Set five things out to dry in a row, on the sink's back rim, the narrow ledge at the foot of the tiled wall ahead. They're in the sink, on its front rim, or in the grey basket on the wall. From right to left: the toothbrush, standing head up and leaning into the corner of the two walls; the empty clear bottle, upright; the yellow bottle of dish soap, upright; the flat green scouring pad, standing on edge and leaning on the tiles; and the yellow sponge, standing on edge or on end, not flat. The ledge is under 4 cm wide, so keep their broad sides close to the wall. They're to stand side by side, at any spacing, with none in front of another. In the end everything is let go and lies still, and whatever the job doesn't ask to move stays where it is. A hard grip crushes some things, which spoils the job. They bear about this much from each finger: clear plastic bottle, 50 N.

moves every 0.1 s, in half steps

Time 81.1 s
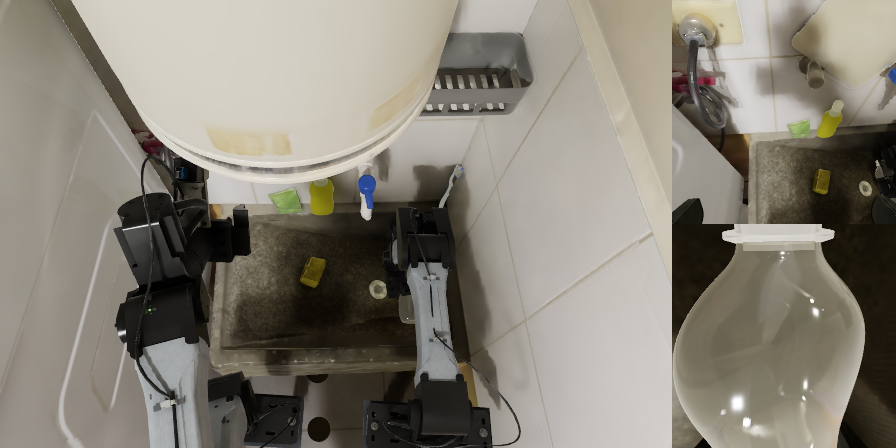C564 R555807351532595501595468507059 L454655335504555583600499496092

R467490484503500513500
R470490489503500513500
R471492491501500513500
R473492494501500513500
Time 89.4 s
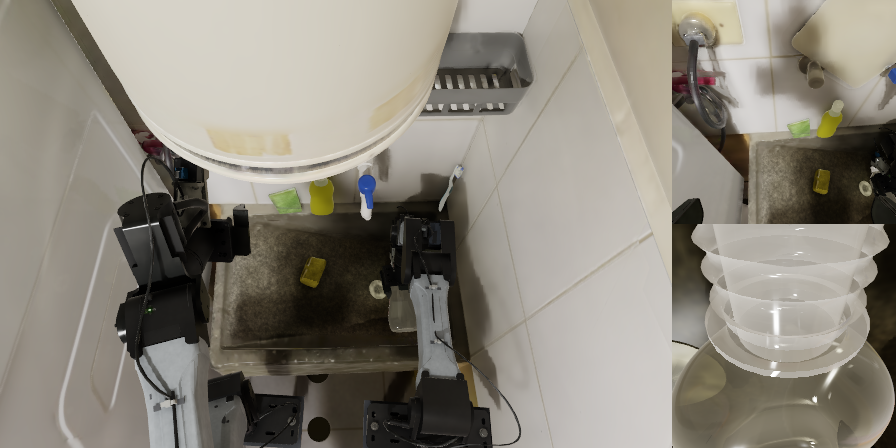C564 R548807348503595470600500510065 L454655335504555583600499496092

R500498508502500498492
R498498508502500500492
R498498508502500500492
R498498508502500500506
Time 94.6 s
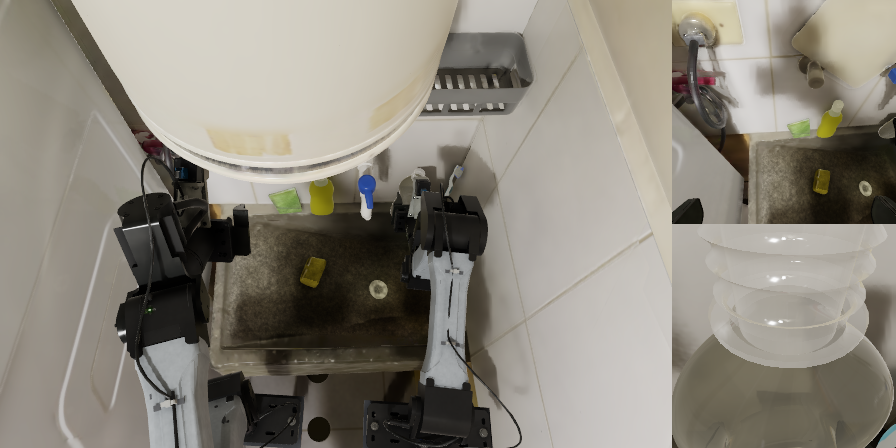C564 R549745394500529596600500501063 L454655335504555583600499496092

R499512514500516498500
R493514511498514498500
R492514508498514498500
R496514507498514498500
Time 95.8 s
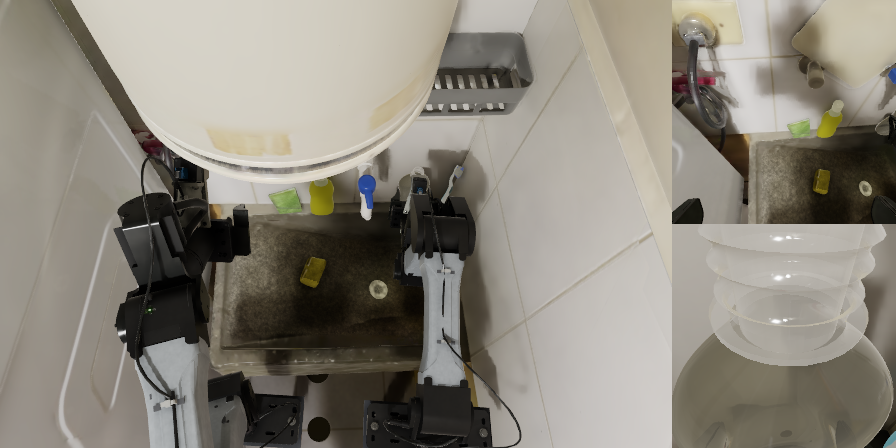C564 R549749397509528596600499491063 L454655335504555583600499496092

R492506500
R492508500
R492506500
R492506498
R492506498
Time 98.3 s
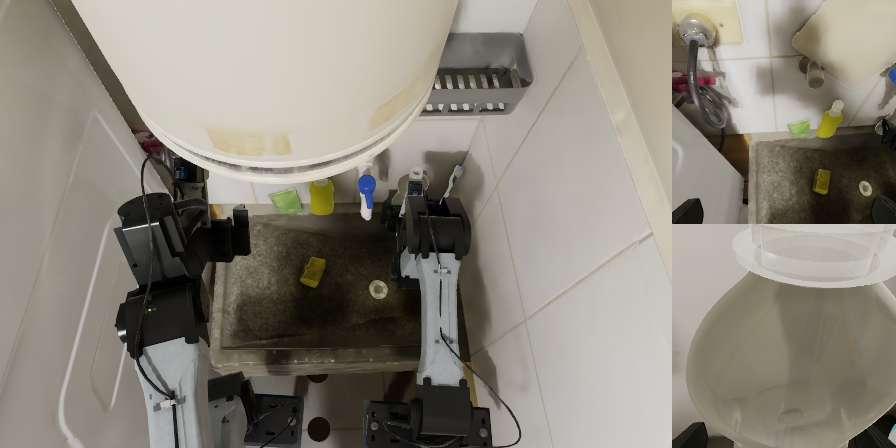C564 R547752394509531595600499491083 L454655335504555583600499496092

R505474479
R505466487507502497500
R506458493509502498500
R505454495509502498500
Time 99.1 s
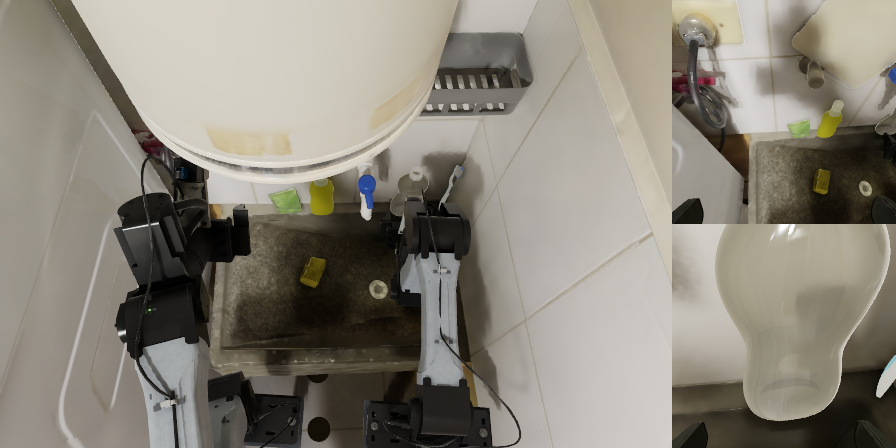C564 R546755385508536593600499492083 L454655335504555583600499496092

R507434516515502497500
R507434522517502498500
R508432528517502498500
R508434528517502498500
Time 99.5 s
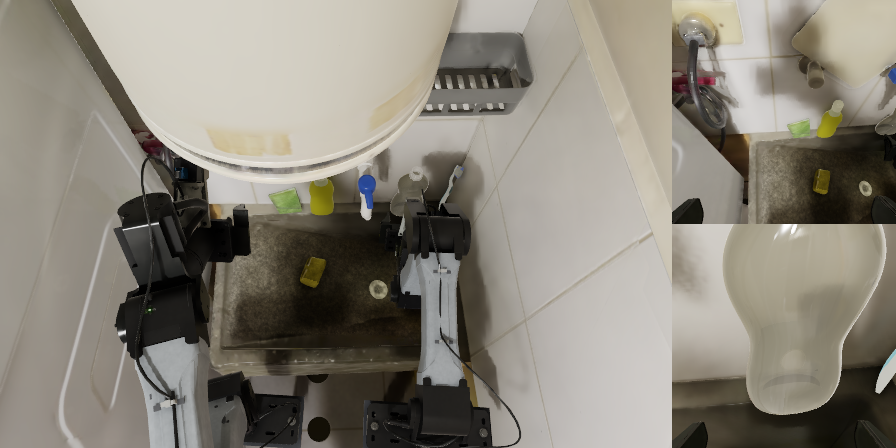C564 R546755384507536593600499493083 L454655335504555583600499496092

R508436526517504498500
R510438527515504497500
R509446525513504497500
R509466516509504498500
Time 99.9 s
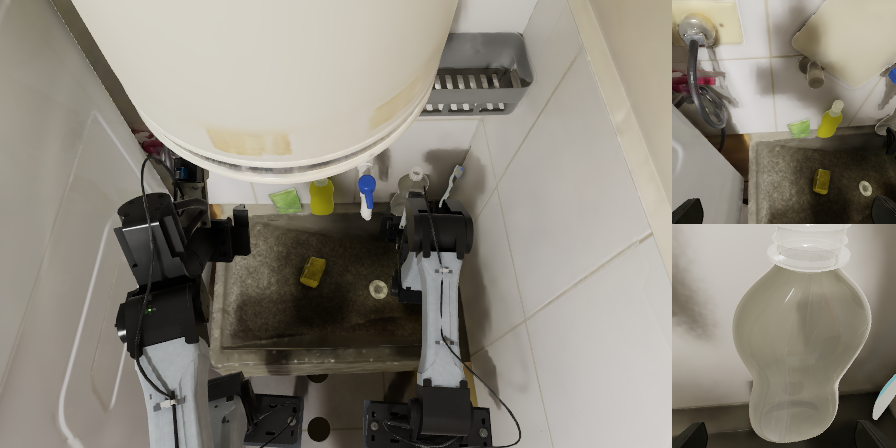C564 R546747387507530595600499493083 L454655335504555583600499496092

R507488504
R505502497
R505504497
R504502499
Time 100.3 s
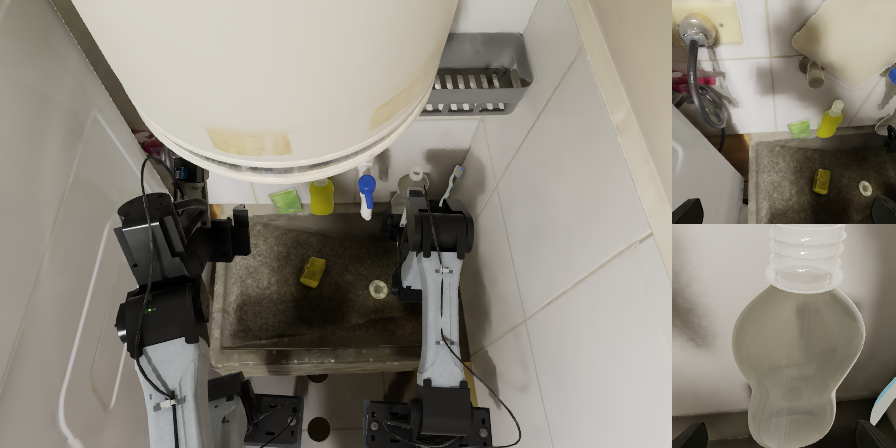C564 R546747387508529595600499492084 L454655335504555583600499496092

R504502499
hold
hold
hold
R500496482494498499500 L505530507493494494500
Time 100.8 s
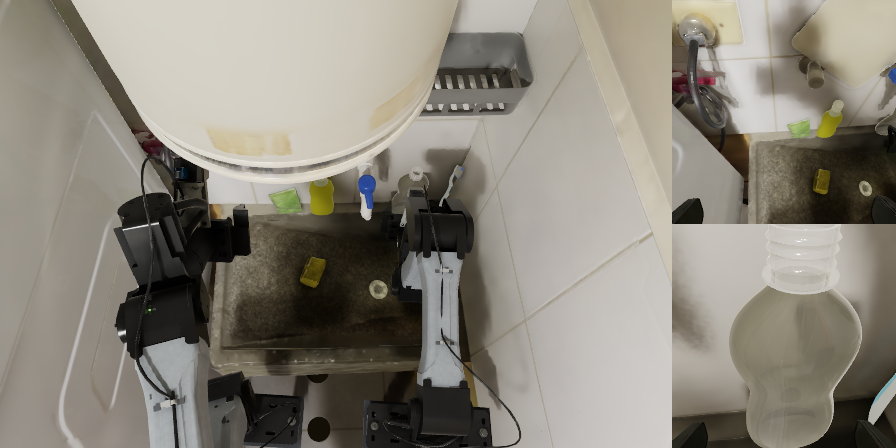C564 R546747387508530595600499492084 L454655335504555584600499496092

R500490465488496499500 L510558512486486489500
R499480461485494501500 L511582515479480485500
R497470467487492501500 L510598512473474484500
R500470465489492502500 L508596512473470484500
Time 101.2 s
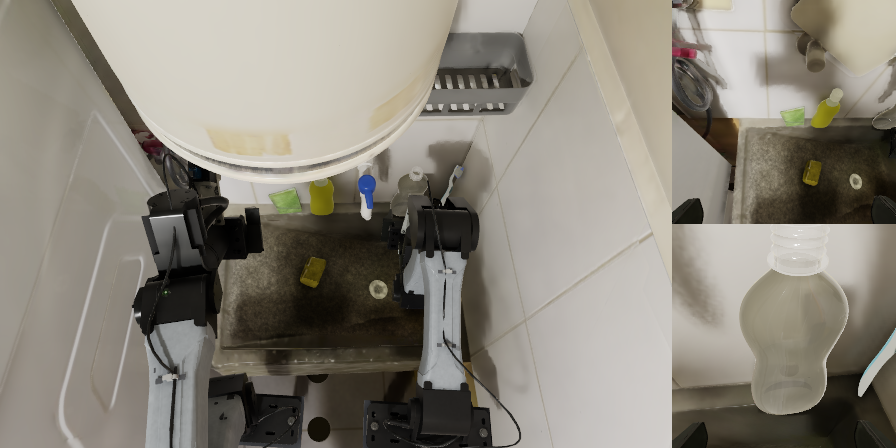C564 R546745380508537593600498492084 L457664338504561579600494500092

R502478462487492501500 L506592512475468484500
R501482457485492501500 L506594508475468484500
R501480457485490501500 L507592506477466485500
R499476461487490501500 L509594504477468485500
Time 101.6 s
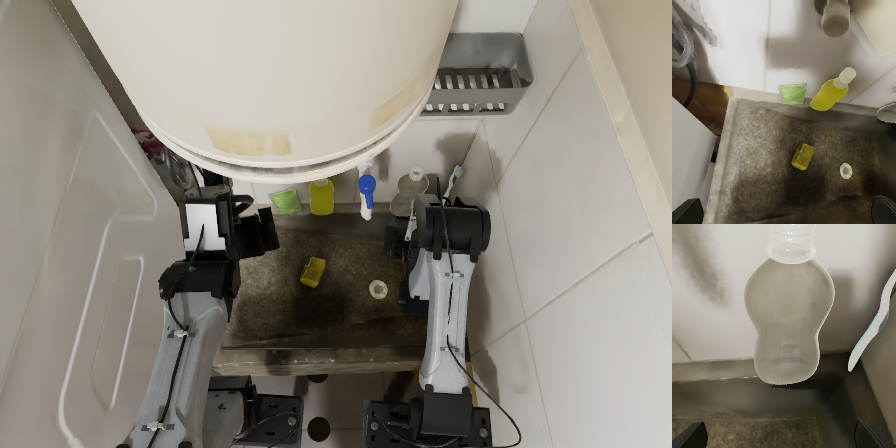C564 R547741372506545589600499494084 L461680341500572569598485515092

R499484477492492500500 L510594502476468486500
R498492491498492502500 L513594499476466486500
R498500498498494502500 L515594497476466486500
L515594495476466486500
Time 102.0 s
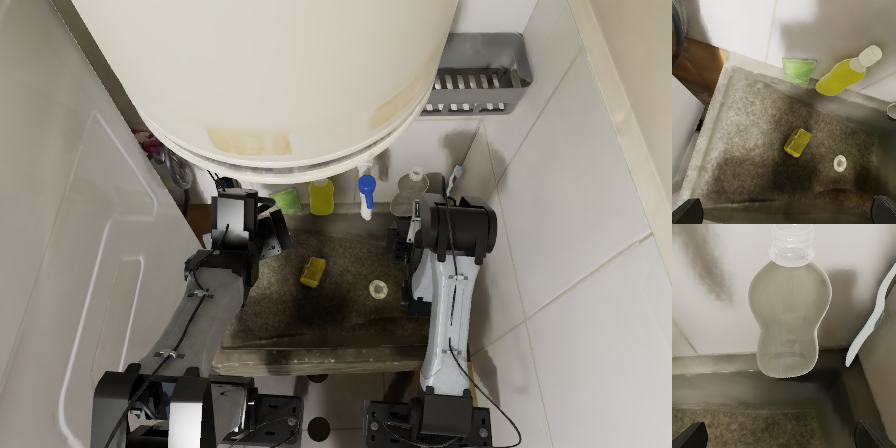C564 R547739370504547588600499496084 L465694342498580560594481529092

L515594495478466487500
L516594493478466489500
L517594489478466489500
L517592489478466489500
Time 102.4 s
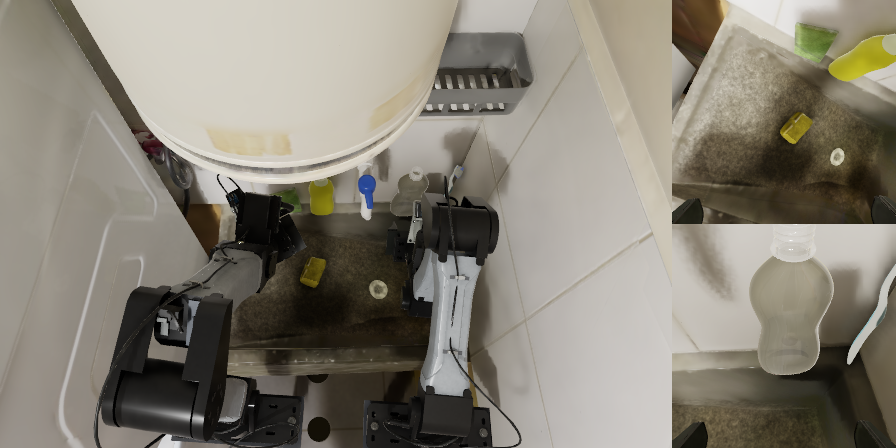C564 R547739370503547588600499497084 L469709342496587549587479544092

L518588494480466489500
L519586498480466489500
L523580507482466488500
L525570516486468489500
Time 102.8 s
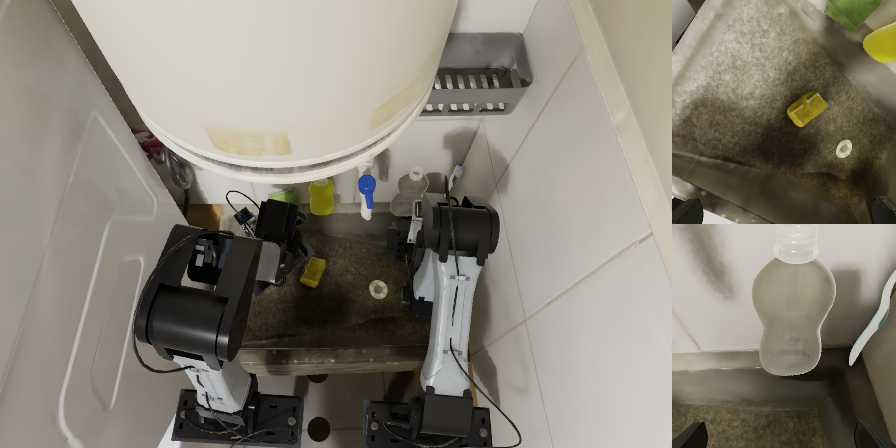C564 R546739370502547588600499498084 L473724340495593536579482559092

L528570521486468489500
L530572521484468488500
L530572521485468486500
L532572524485470486500
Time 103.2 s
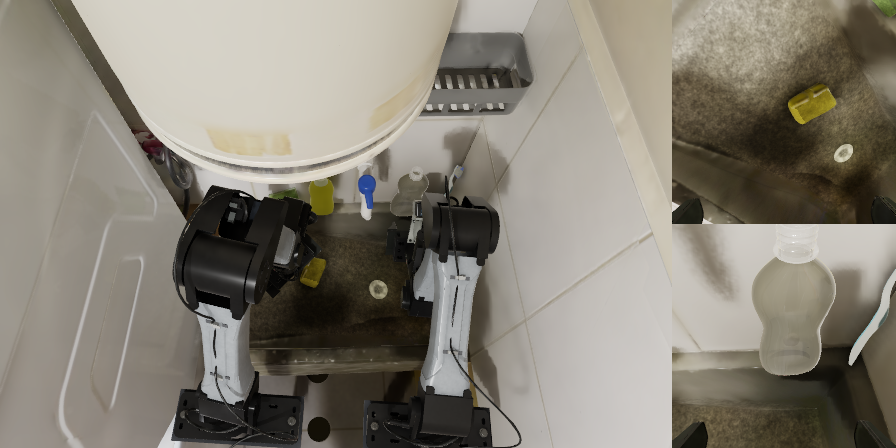C564 R546739370502547588600499498084 L477737343495597525568485572092

L535574526483470486500
L536572524482472488500
L536574522480472487500
L534576522478472489500
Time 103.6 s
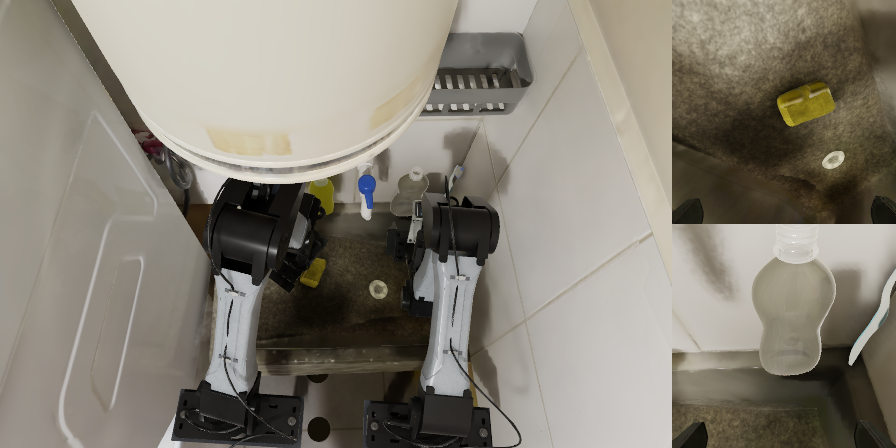C564 R546739370502547588600499498084 L482749348498599516557488581092

L534578522476472488500
L536580522478472489500
L538580523478472487500
L537576519478472489500
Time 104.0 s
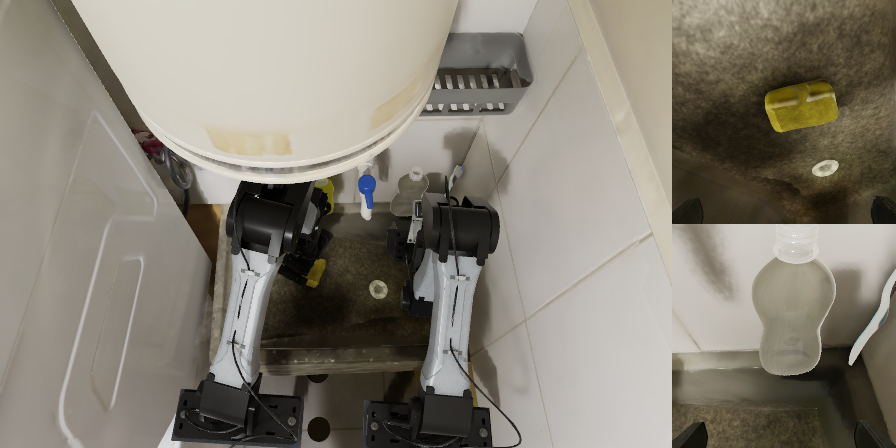C564 R546739370502547588600499498084 L487761353502600504545495589092

L527556508483478492500
L525548508487482493500
L521544505487484493500
L520544504487486495500
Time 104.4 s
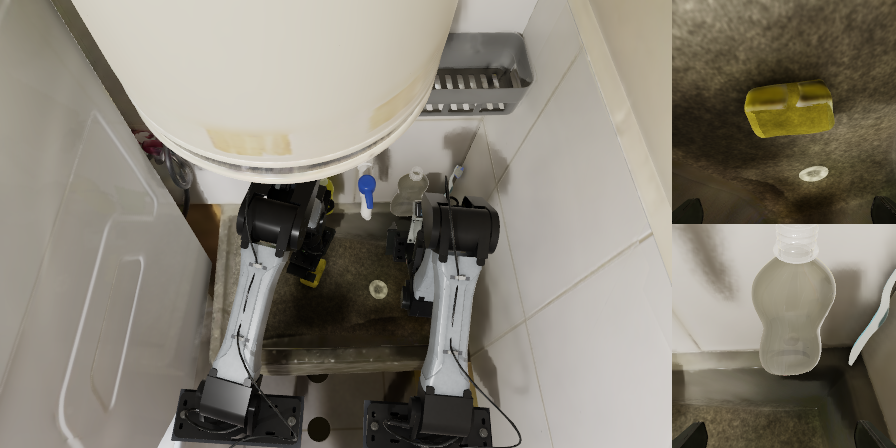C564 R546739370502547588600499498084 L490768357506600499537499593092

L515540495487488495500
L513536495488490497500
L512530494490490498500
L510528494490492498500
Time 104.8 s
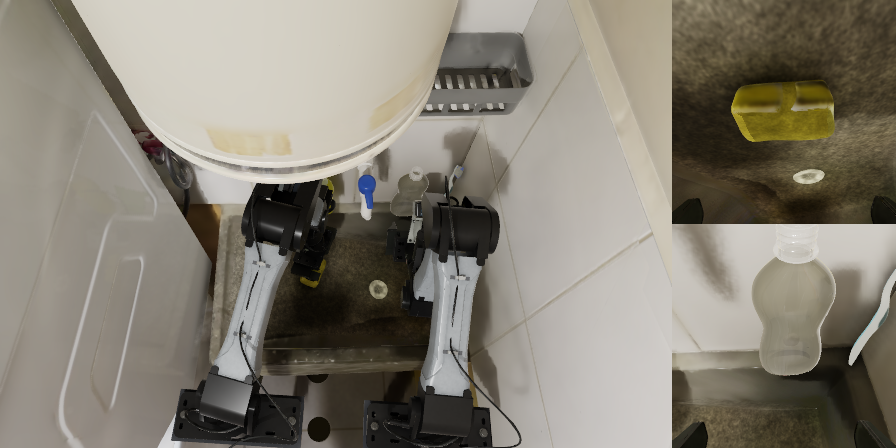C564 R546739370502547588600499498084 L492772358508600495532502595092

L510528492490492498500
L508528492490494498500
L508528490490494498500
L505522489492494500500
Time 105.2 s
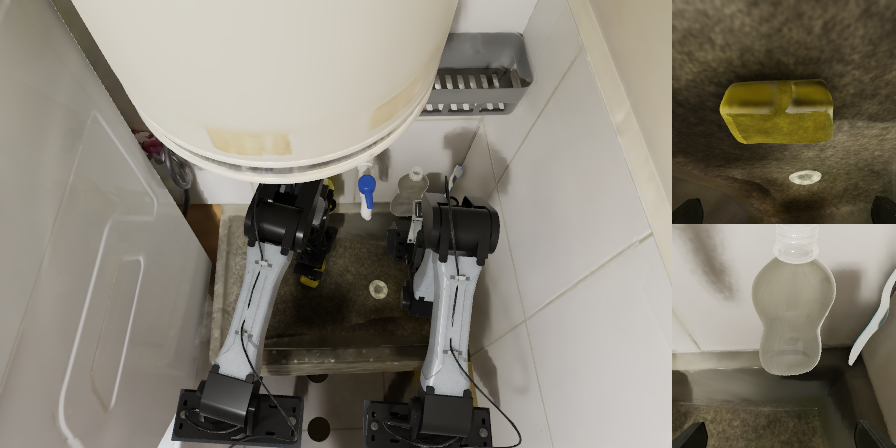C564 R546739370502547588600499498084 L493775359510599493530503595092

L503518488494496501500
L501514486494498501500
L501514486494498501500
L501514486494498501500
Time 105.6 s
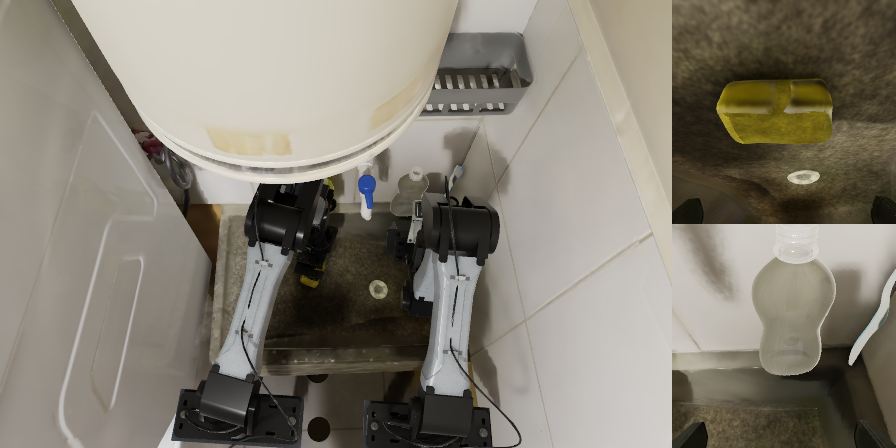C564 R546739370502547588600499498084 L494775359510599493529504596092

L499514485494498501500
L501512486
L502506492
hold
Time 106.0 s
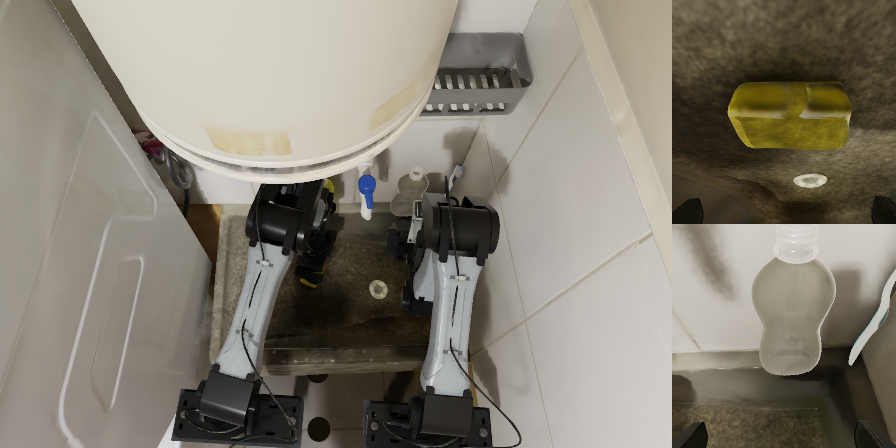C564 R546739370502547588600499498084 L493777357510599490528506596092

hold
hold
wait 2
L490518510500504508500
L481534522499506514500
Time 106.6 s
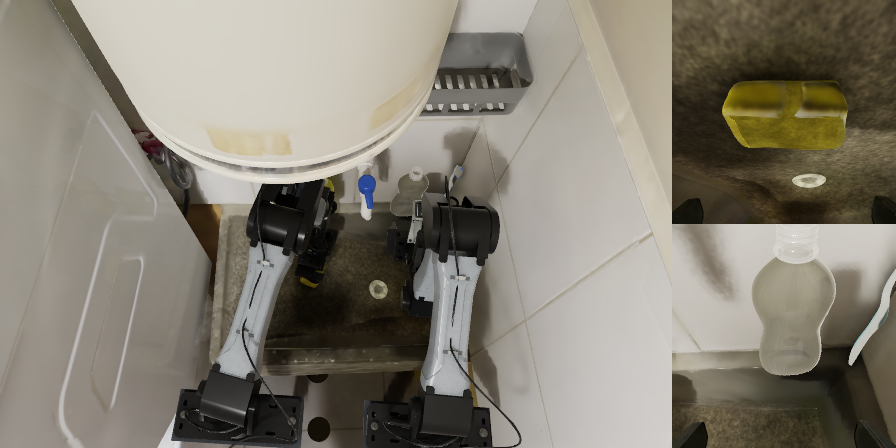C564 R546739370502547588600499498084 L494778358509599490528507596092

L477550519498508516500
L473550510498508516500
L476538505501508513500
L481530504502506509500
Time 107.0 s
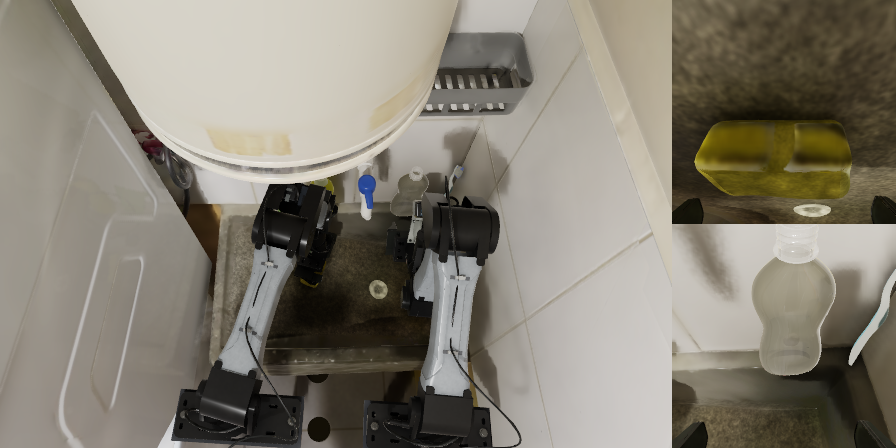C564 R546739370502548588600499498084 L492786359504599487530511595092

L485524505503506507500
L487522505503504505500
L485518503503504505500
L487518503503504505500
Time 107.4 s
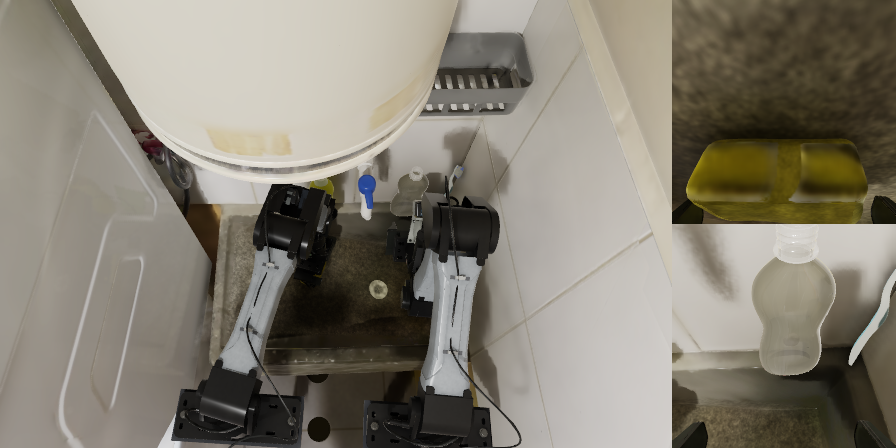C564 R546739370502548588600499498084 L491789358503599487531512594092

L487518503503504505500
L489518504503502503500
L489518504
L488514506505502503500
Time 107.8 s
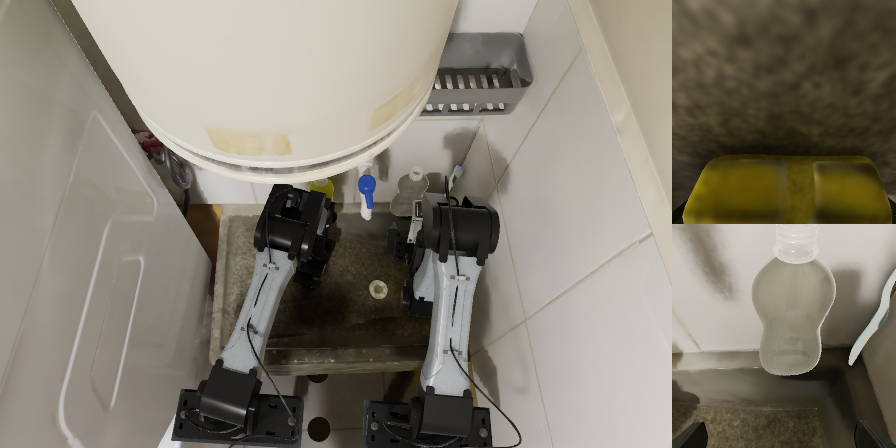C564 R546739370502548588600499498084 L491792357503599486531513594092

L490508508505502503500
L490502510503502503500
L490502508
L490502508503502503500
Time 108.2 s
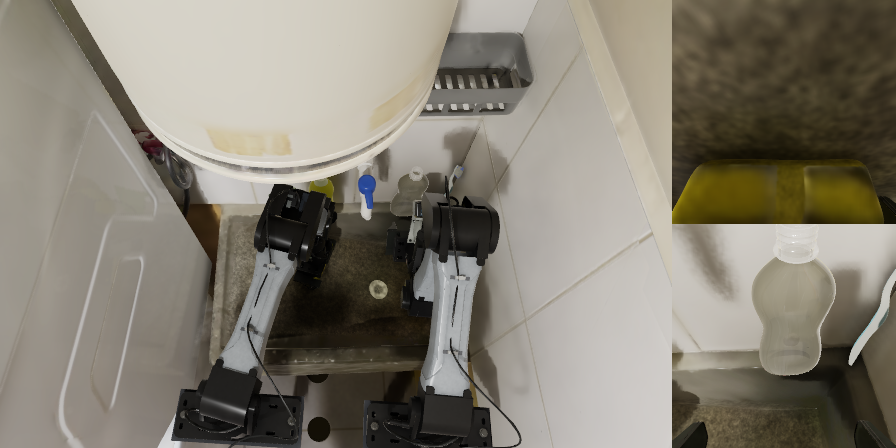C564 R546739370502548588600499498084 L491792358503599487531511594092

L490502506
L489502502
L494502501
L496502499
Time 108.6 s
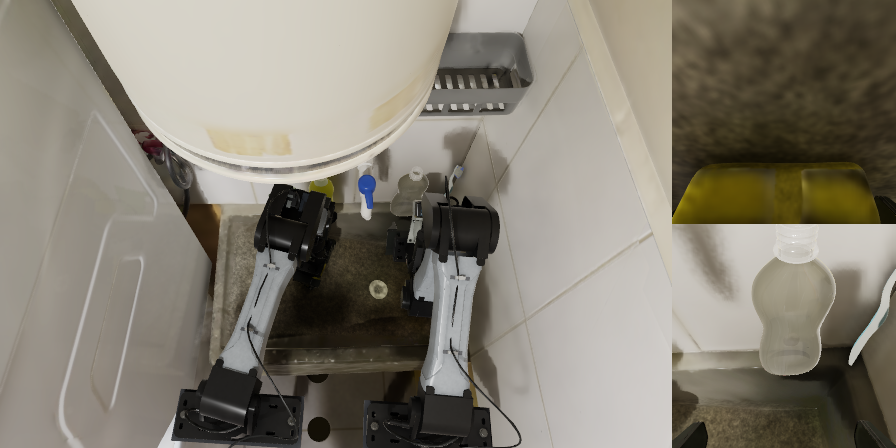C564 R546739370502548588600499498084 L490792359502599487532511594092

hold
hold
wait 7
L498502498500500500495
L498502498500500500495
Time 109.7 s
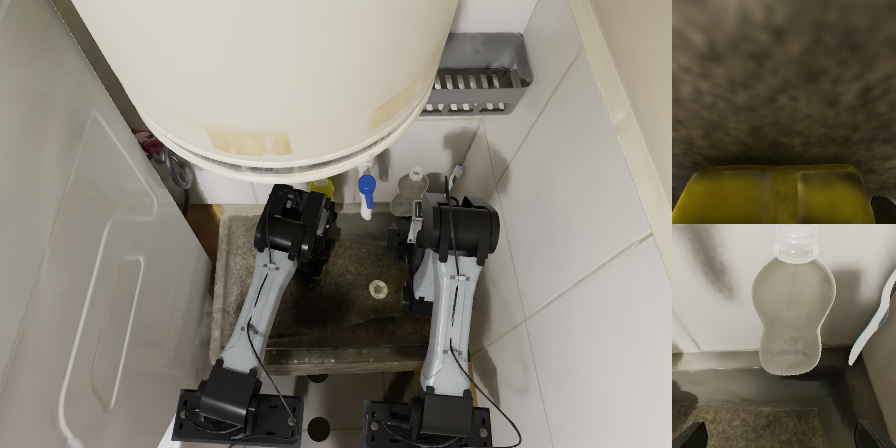C564 R546739370502548588600499498084 L490792359501599488532511594089

L499500496500500502493
L499500496500500502493
L498500498500500500493
L500498500500500500493
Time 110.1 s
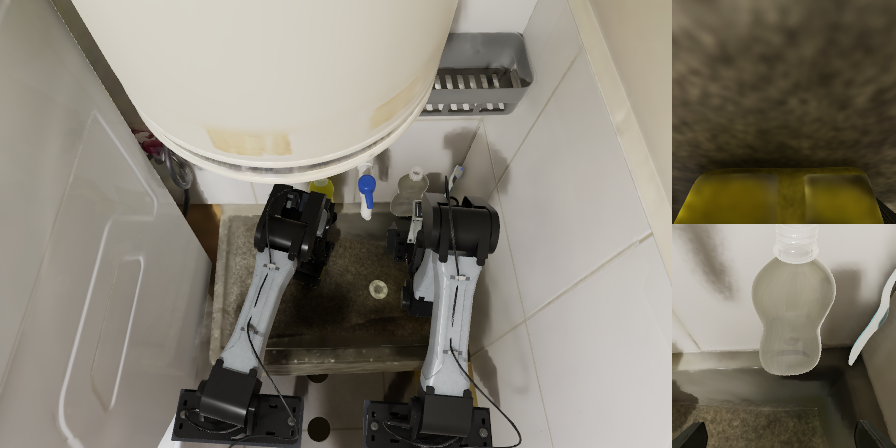C564 R546739370502548588600499498084 L490792358501599488532511594079

L500498502500500500493
L500498502500500500493
L500498502500500500493
L502498502500500500493
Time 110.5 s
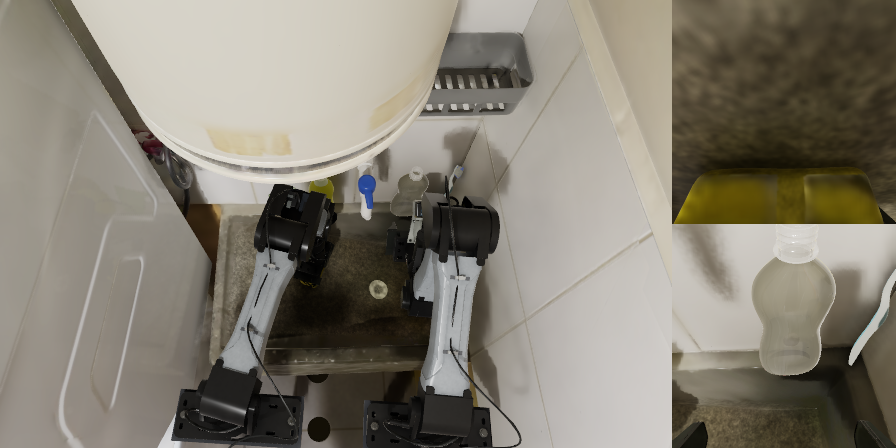C564 R546739370502548588600499498084 L490792358501599488532511594073

L502498502500500500493
L501498504500500500495
L501498504502500500506
L501474504
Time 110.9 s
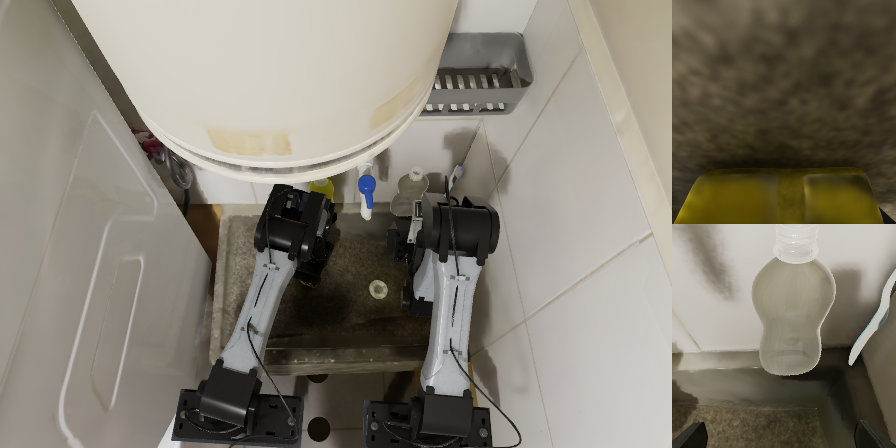C564 R546739370502548588600499498084 L490792358501599488532511594073

L501450504
L496436507508508502500
L494428525520516504500
L490430543529524507500
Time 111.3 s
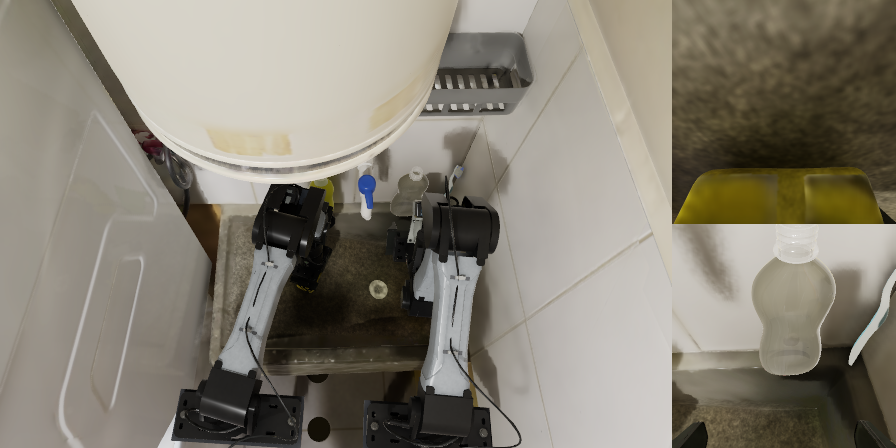C564 R546739370502548588600499498084 L488788354499599489535511593073

L485436550533528509500
L475446546532530511500
L468452540530532513500
L463452539529532515500
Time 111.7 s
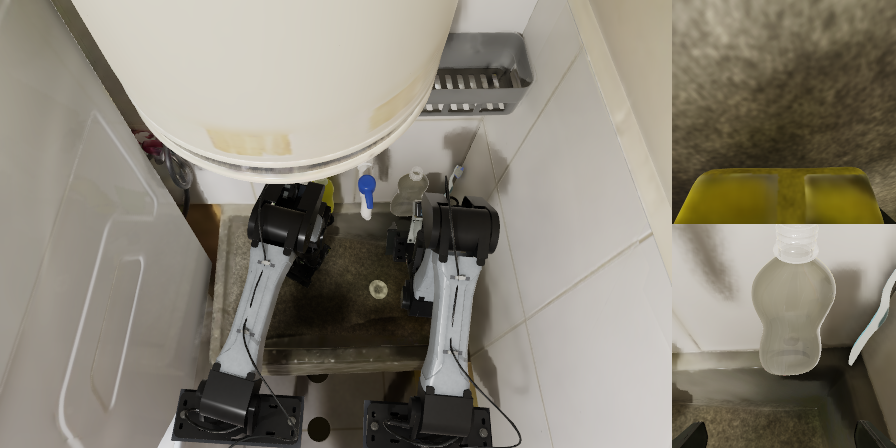C564 R546739370502548588600499498084 L484784358494600505548499588073

L457450546531534517500
L454446549535536518500
L454446551537538519500
L451446546534538520500
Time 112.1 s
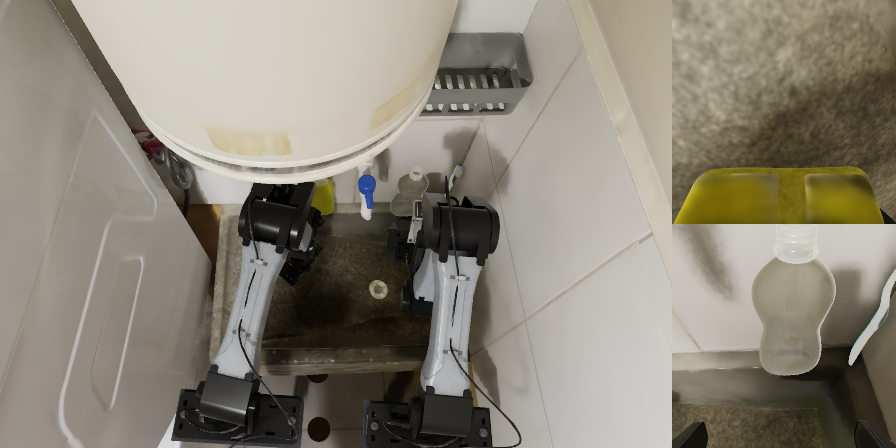C564 R546739370502548588600499498084 L477781362489596524562487577073

L449448544532538522500
L449448544534538524500
L451448546534540524500
L453448543534540524500
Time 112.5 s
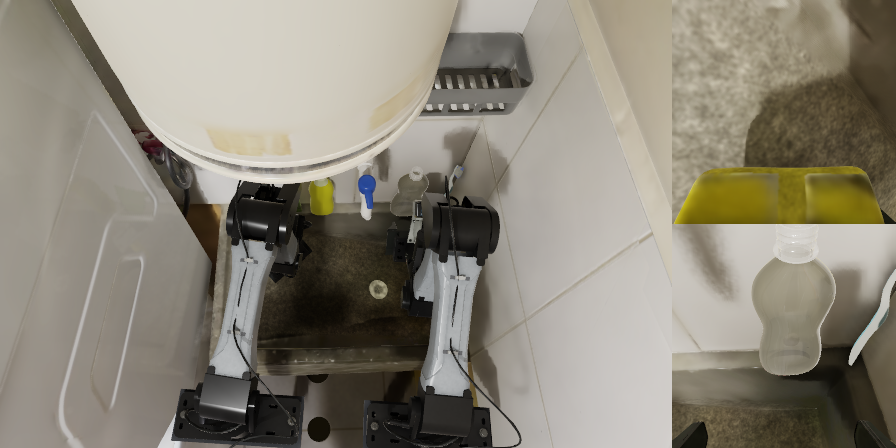C564 R546739370502548588600499498084 L469778366487589544576481562073

L454448541534540524500
L455452535531540525500
L457458527529540527500
L462466522527540527500
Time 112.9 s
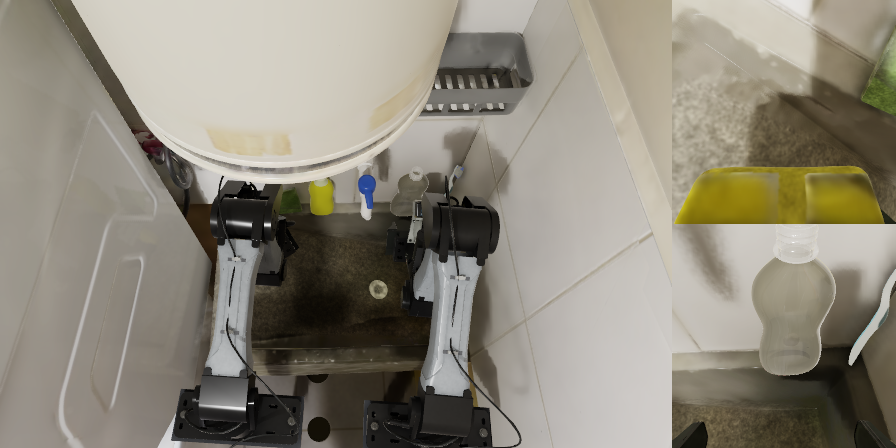C564 R546739370502548588600499498084 L460770373485575565587479544073

L466478515525540526500
L468488507521540525500
L470490508521542525500
L471488520523540526500
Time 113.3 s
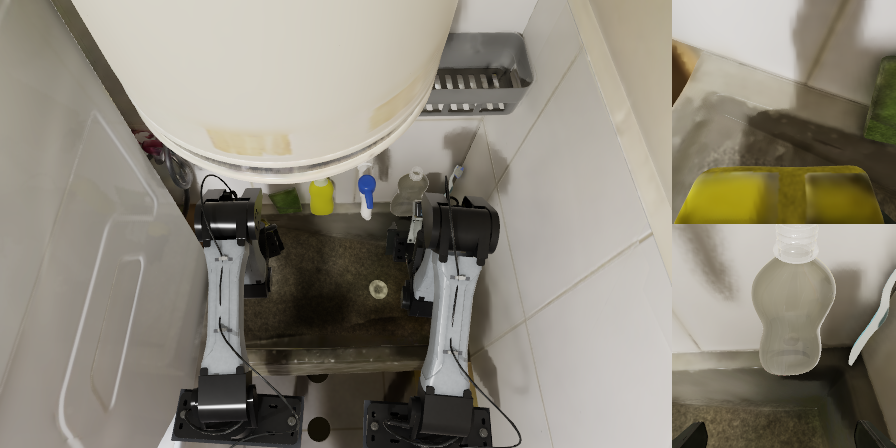C564 R546739370502548588600499498084 L452766377487561578595485528073

L475488531525540524500
L489492530519532517500
L497490540517528514500
L500488545516522510500
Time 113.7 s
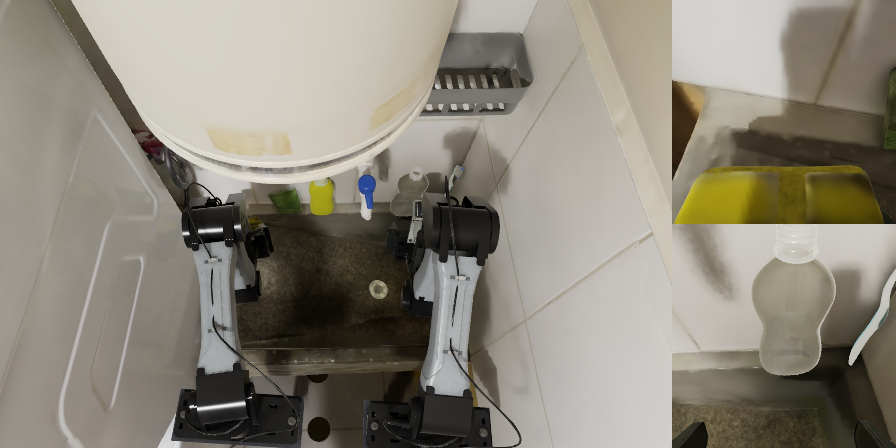C564 R546739370502548588600499498084 L447766380492554584599492515073

L498488547516518510500
L495488540513516507500
L496490534511514505500
L499490531511512505500
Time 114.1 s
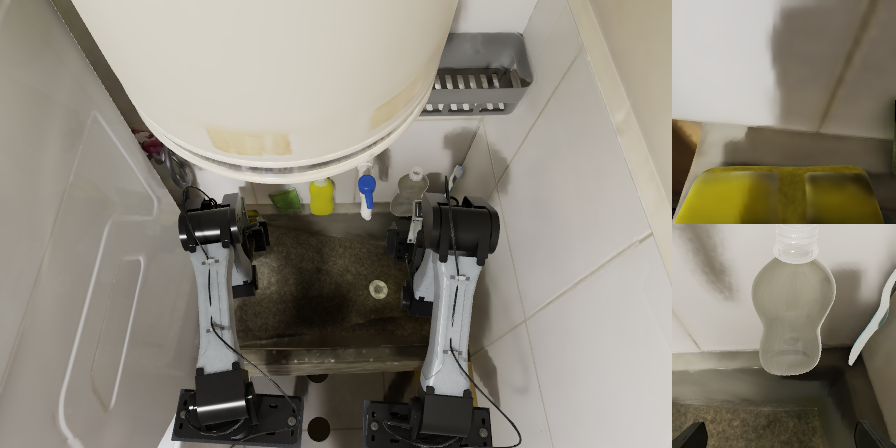C564 R546739370502548588600499498084 L446766385494549587599495510073

L500494527509512504500
L501494525509510504500
L499492524510510502500
L499492522508510502500
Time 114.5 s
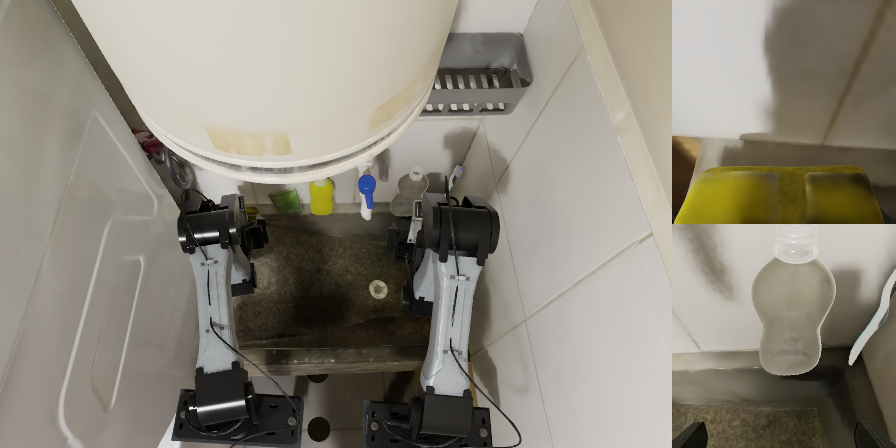C564 R546739370502548588600499498084 L445766388495546588600496508072

L502492519508508502500
L503490515506508501500
L506492512504506501500
L506492510504506499500
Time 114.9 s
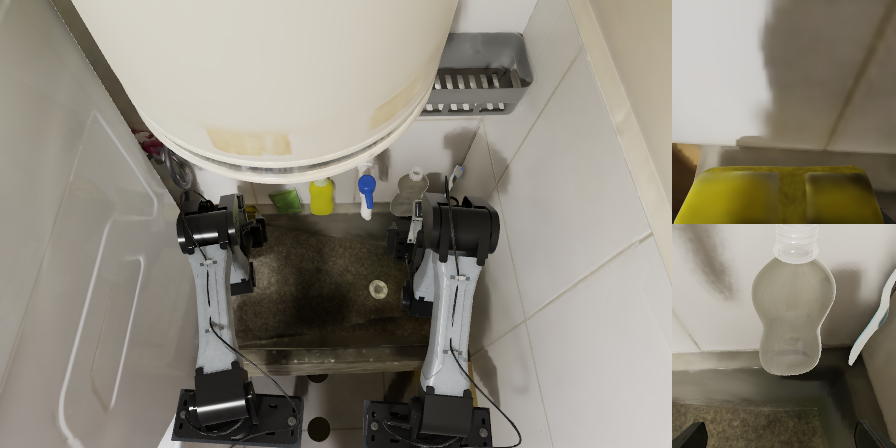C564 R546739370502548588600499498084 L444766389495545589600497507072

L506492510504506499500
L506492510504506499500
L504492509504504501500
L503494507
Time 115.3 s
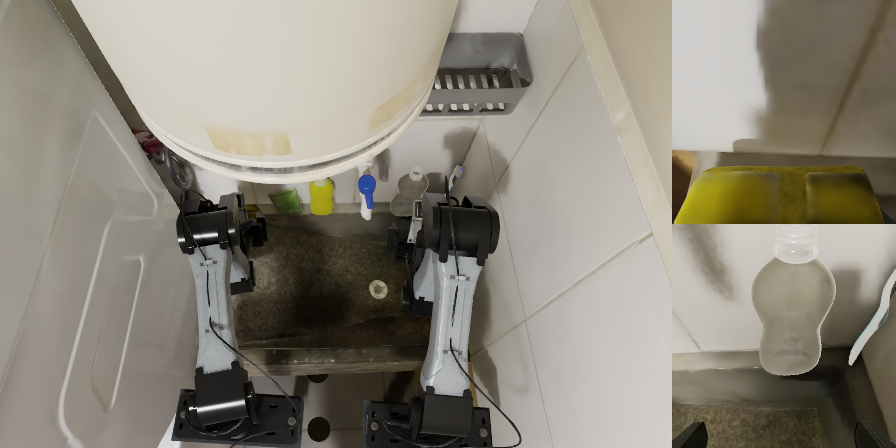C564 R546739370502548588600499498084 L445766390497544590600497505072

L501496504
hold
hold
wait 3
L498504510504500499500
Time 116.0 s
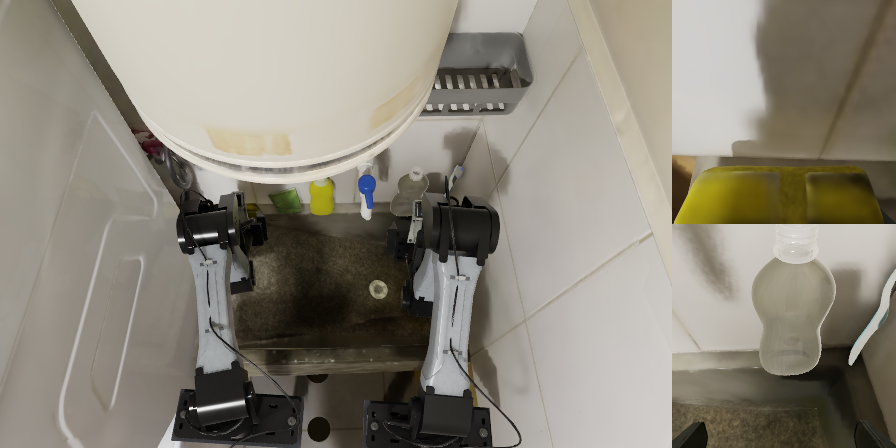C564 R546739370502548588600499498084 L445765391497543590600497504072

L498506518509498498500
L500510518509496498500
L501514515507496495500
L499514512505496495500
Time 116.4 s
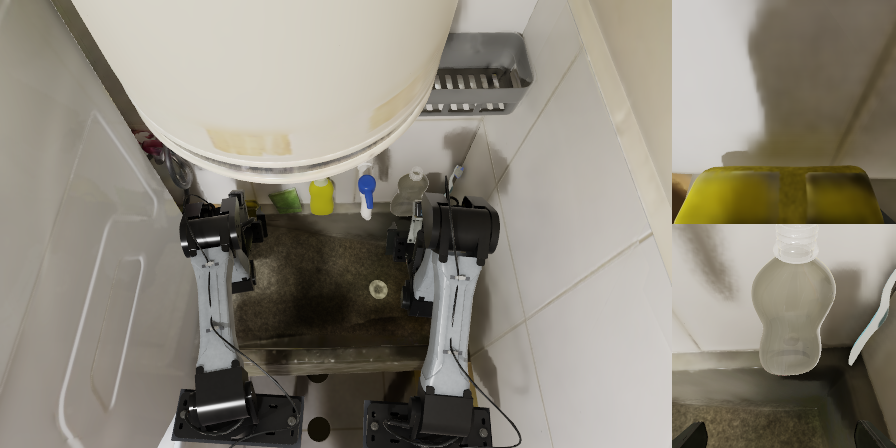C564 R546739370502548588600499498084 L444766393497539592600497504072

L499514512505496495500
L501508506503496497500
L501510504
L499512504
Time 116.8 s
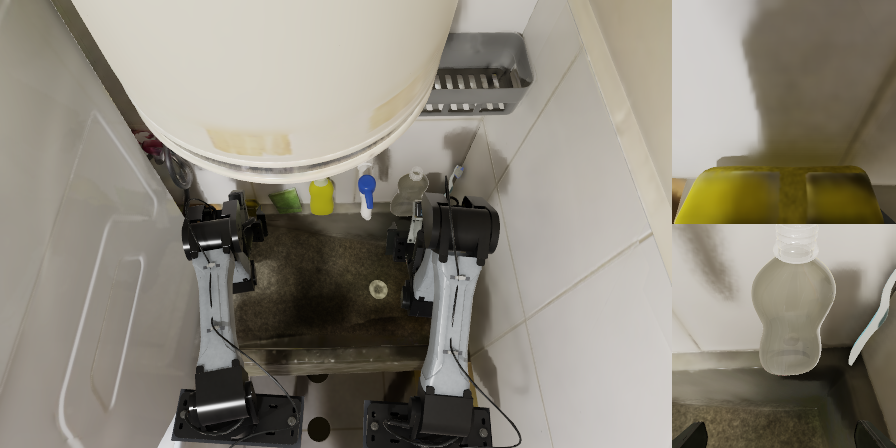C564 R546739370502548588600499498084 L444768395497536593600497505072

L499510506
L501508506
L501506504
L500506502
